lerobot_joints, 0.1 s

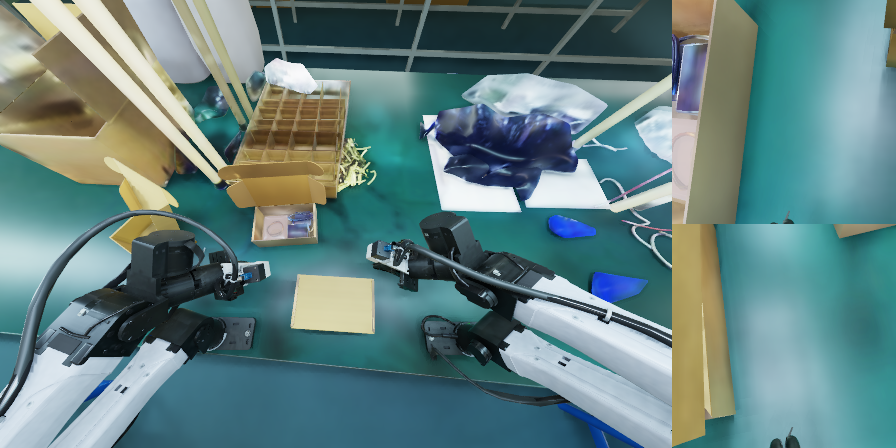R joints 35 63 25 -18 -29 -34, 158 -96 75, 12 68 -72, 98 -18 -1, 0. L joints -15 32 21 -45 23 64, 154 204 85, 40 -50 -77, -92 -18 -35, 0. Camera 66 4 554, 39 1 -92, 2 -100 -1
{"right_j1.pos": 35.4, "right_j2.pos": 63.0, "right_j3.pos": 24.9, "right_j4.pos": -18.1, "right_j5.pos": -28.8, "right_j6.pos": -34.2, "right_grip.pos": 0, "left_j1.pos": -15.0, "left_j2.pos": 32.4, "left_j3.pos": 20.9, "left_j4.pos": -45.5, "left_j5.pos": 22.6, "left_j6.pos": 64.2, "left_grip.pos": 0}

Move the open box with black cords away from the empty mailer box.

{"right_j1.pos": 36.2, "right_j2.pos": 75.2, "right_j3.pos": 31.0, "right_j4.pos": -10.4, "right_j5.pos": -26.8, "right_j6.pos": -37.3, "right_grip.pos": 0, "left_j1.pos": 0.5, "left_j2.pos": 38.9, "left_j3.pos": 23.3, "left_j4.pos": -46.0, "left_j5.pos": 31.8, "left_j6.pos": 82.2, "left_grip.pos": 0}
